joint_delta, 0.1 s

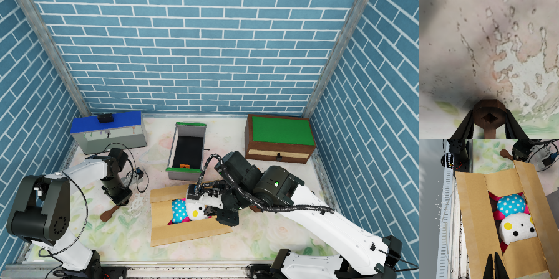R joints 53 66 76 -69 -19 -30, 118 -60 257, 2 59 -81, 100 -4 0, 0. L joints -7 96 55 -50 0 33, 265 271 18, -3 0 -100, -64 -77 2, 34. Camera -132 -48 875, 64 -2 -77, -1 -100 2

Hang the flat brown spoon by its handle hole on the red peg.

R470487464613435574500 L487446545456536471466
